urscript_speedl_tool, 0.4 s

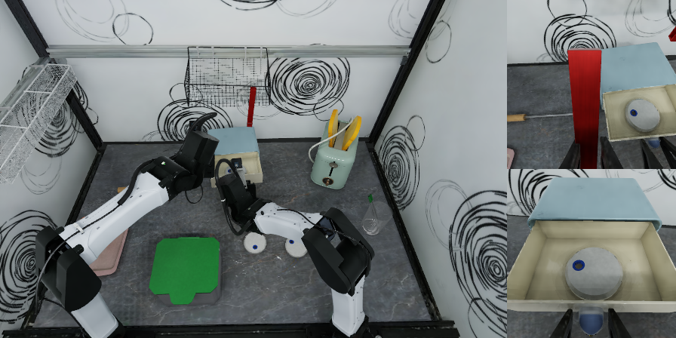R -46 758 559, -12 49 87, 99 0 13, 30. L -156 626 552, -10 58 81, 99 10 5, 18. Camera 895, 1 77 63, 100 -1 0

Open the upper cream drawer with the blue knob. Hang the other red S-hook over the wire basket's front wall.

speedl(in_tool([0.000, 0.000, -0.001, 0.00, 0.00, 0.00]), a=5) # right
rq_move(255) # right
speedl(in_tool([0.107, 0.009, 0.028, 0.00, 0.42, 0.02]), a=5) # left
rq_move(255) # left
